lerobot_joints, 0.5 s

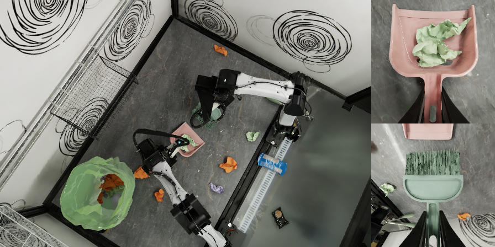R joints 17 104 97 -84 2 -57, 317 -215 177, -1 -4 -100, 96 -28 0, 22. L joints -22 132 100 -56 23 85, 388 76 28, -12 -38 -92, -95 30 0, 25. Camera 282 127 1224, 10 -17 -98, -86 -51 0
{"right_j1.pos": 16.7, "right_j2.pos": 103.8, "right_j3.pos": 96.8, "right_j4.pos": -83.9, "right_j5.pos": 2.2, "right_j6.pos": -56.9, "right_grip.pos": 24, "left_j1.pos": -22.4, "left_j2.pos": 131.6, "left_j3.pos": 100.1, "left_j4.pos": -56.1, "left_j5.pos": 23.4, "left_j6.pos": 84.7, "left_grip.pos": 27}

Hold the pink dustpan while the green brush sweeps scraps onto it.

{"right_j1.pos": 16.7, "right_j2.pos": 104.3, "right_j3.pos": 96.8, "right_j4.pos": -84.0, "right_j5.pos": 2.1, "right_j6.pos": -57.2, "right_grip.pos": 0, "left_j1.pos": -21.6, "left_j2.pos": 131.3, "left_j3.pos": 99.7, "left_j4.pos": -55.8, "left_j5.pos": 25.6, "left_j6.pos": 85.3, "left_grip.pos": 0}
